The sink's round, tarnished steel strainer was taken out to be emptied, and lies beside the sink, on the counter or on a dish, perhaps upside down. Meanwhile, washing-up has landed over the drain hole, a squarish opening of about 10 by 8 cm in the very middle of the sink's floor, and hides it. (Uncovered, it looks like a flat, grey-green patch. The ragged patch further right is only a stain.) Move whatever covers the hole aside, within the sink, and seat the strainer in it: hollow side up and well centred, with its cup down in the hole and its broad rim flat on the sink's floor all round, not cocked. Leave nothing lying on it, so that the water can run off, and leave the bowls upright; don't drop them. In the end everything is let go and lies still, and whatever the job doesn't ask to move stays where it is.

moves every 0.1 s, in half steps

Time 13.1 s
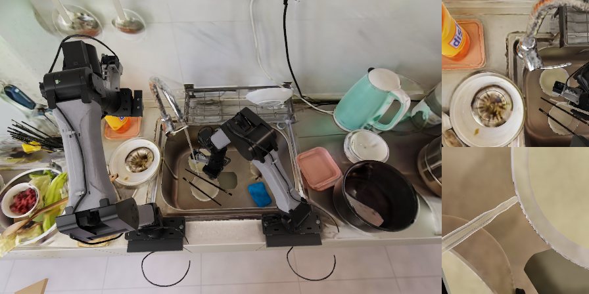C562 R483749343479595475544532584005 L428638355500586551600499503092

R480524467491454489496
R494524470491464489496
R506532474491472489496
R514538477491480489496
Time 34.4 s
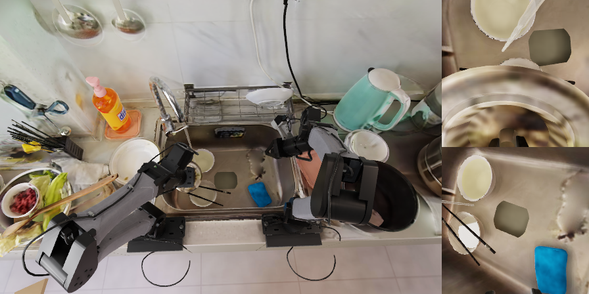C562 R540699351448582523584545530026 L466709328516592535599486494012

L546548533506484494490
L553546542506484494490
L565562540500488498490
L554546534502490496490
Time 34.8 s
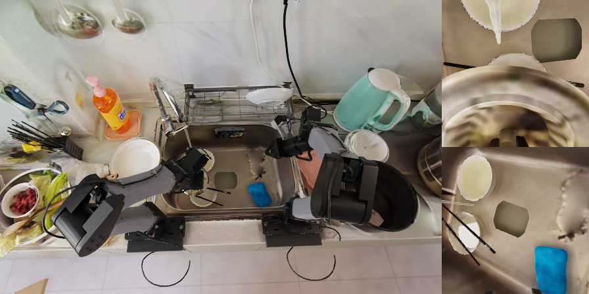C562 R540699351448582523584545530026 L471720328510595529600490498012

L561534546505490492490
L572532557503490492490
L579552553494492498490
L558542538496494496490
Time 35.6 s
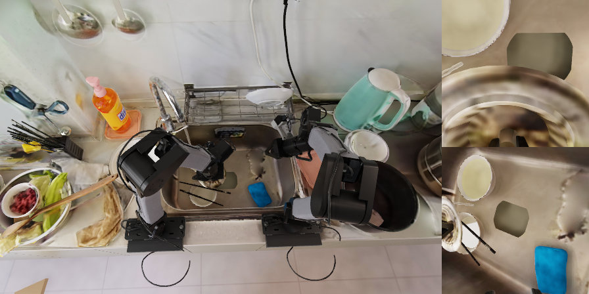C562 R540699351448582523584545530026 L489733341505598519600494502012

L545556517482498501490
L541562515478496505490
L543572517474496506490
L528566506476496506490
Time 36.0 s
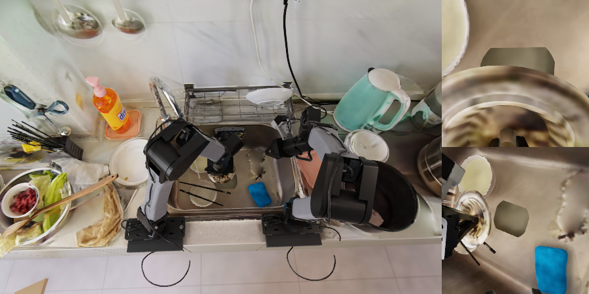C562 R540699351448582523584545530026 L497739347505599514600495502012

L513560493478496507490
L503558486479496509490
L499558486482496507490
L495554484484496507490
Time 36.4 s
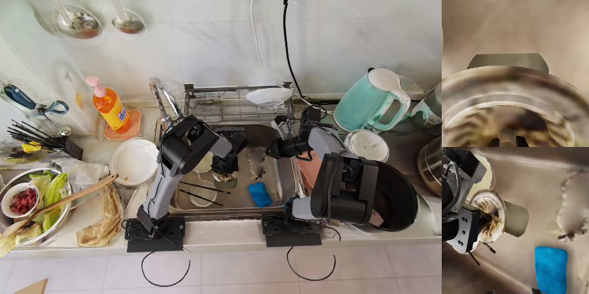C562 R540699351448582523584545530026 L500743349503600509600497502012

L493548484484496507490
L493546484486496505490
L493546485486496505490
L489546483486496505490
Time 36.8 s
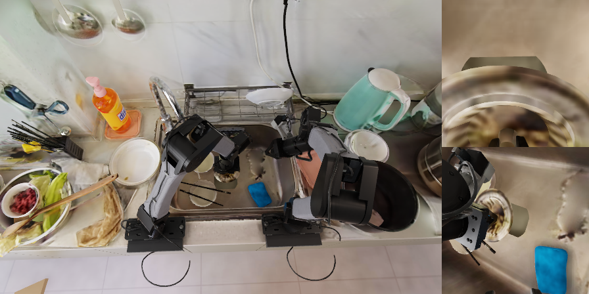C562 R540699351448582523584545530026 L502746349502600507600498502012

L491548485486496505490
L487542483486496505490
L485538481488496505490
L481534479488496505490
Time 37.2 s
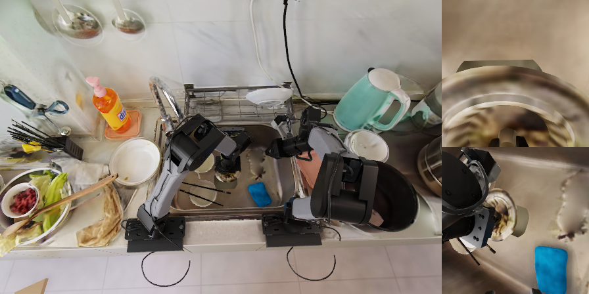C562 R540699351448582523584545530026 L503748350502600506600498502012

L481532479490496505490
L481532479490496505490
L481532479490496505490
L481532479490496505490
L481532479490496505490
L483528481490496505490
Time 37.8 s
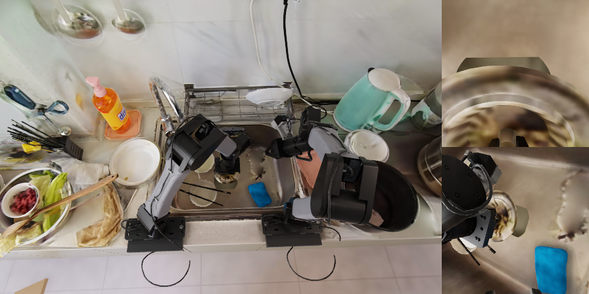C562 R540699351448582523584545530026 L501750348500600503600499503012

L487518487494496504490
L492508493
L496504498
L496504498
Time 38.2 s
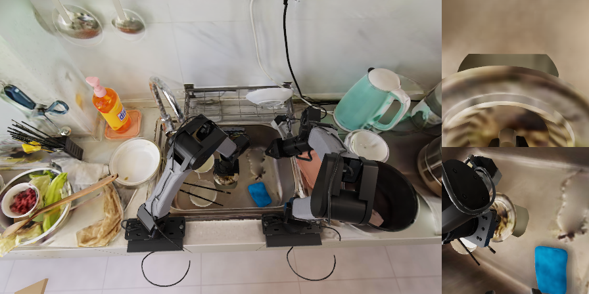C562 R540699351448582523584545530026 L501751348499600502600500504012

L496504498
L496504498
L496504498
L496504496
L496502496
L498502496
hold
L498502498
L498502498
L498502498
L498502498
L498502498
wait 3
L500524498
L502548498
L504564498
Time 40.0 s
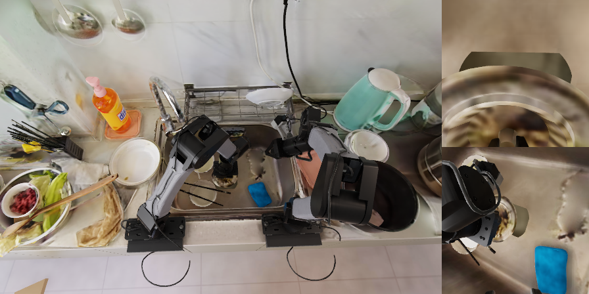C562 R540699351448582523584545530026 L499756346497600499600503504012

L512562505
L519536513507500492490
L527526518509500491490
L529522518509500489490
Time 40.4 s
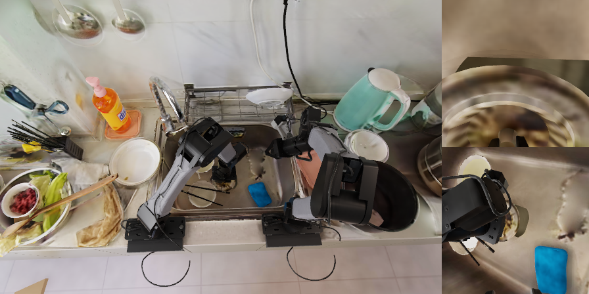C562 R540699351448582523584545530026 L497764344496600497600504505012

L525524516509500491490
L521524511507502492490
L519520511506502494490
L521516513506502494490
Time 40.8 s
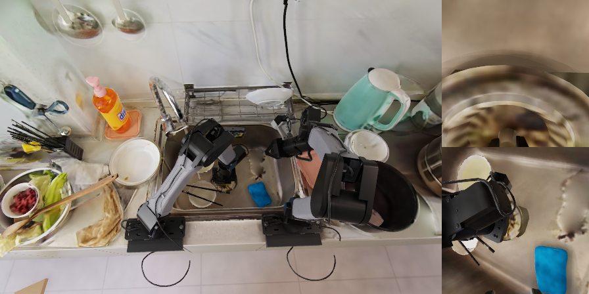C562 R540699351448582523584545530026 L498768344497600498600503505012

L523514514506502494490
L521514513506502494490
L519514513506502494490
L519510511506502494490
